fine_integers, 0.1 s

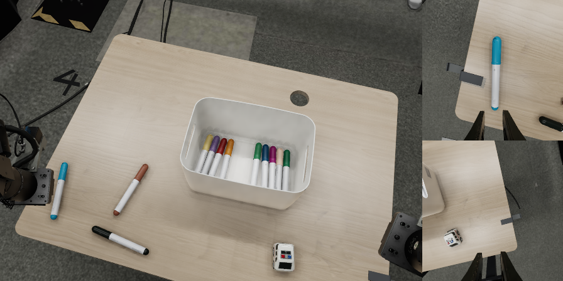R 255 -289 234, 36 -8 -93, -20 -98 1, 22. L 215 368 85, 24 8 -97, 27 -96 -2, 22. Camera 61 -35 807, 44 12 -89, 27 -96 0
25520,-28946,23397,30257,-3110,5812,2174,21535,36801,8471,-30372,-4142,-3807,2222

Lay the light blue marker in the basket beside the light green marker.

25494,-28947,23376,30258,-3112,5811,2129,21098,36371,7682,-30574,-3953,-3707,2126
